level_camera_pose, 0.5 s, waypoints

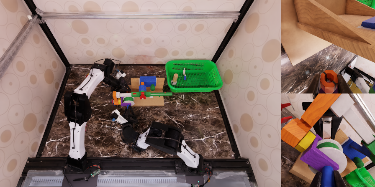R -70 789 388, -1 -4 100, 71 -70 -2, 17. L -83 776 509, 72 68 -10, 69 -73 -1, 25. Camera 912, 0 85 53, 100 0 0
R482697347499496600571430498017 L479694377572568490569427499025

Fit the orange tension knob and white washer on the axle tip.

R482697347499496600571430498012 L479694376572569490569428499000
